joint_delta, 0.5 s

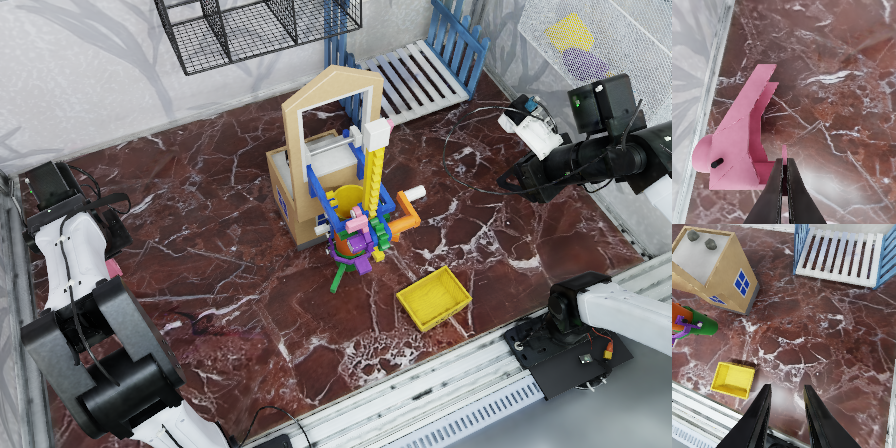R joints -2 49 58 -65 -15 -16, 216 -269 218, 55 23 -80, 32 -95 -5, 34. L joints 11 103 78 -39 -2 -2, 425 390 106, 42 12 -90, 22 -98 -2, 6. Camera -105 181 857, 47 -21 -86, -40 -92 0

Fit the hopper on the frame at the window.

R500500500500499500501 L492469503482571462494
